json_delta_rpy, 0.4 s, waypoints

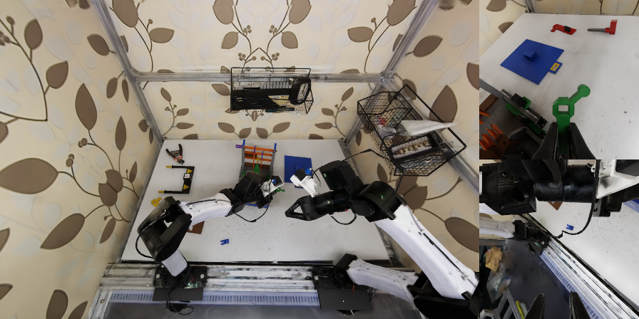R 136 -84 303, 6 73 -68, 43 -63 -64, 21. L 296 -61 150, 41 -74 -52, -91 -38 -17, 11. Camera -127 70 889, 63 1 -78, 1 -100 -1

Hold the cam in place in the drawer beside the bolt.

{"right": {"position": {"x": 58.3, "y": -6.8, "z": -23.1}, "rotation": {"roll": -1.1, "pitch": -0.7, "yaw": -1.9}}, "left": {"position": {"x": 1.7, "y": -7.1, "z": 13.7}, "rotation": {"roll": -2.9, "pitch": -2.4, "yaw": -0.4}, "grip": 0.00}}
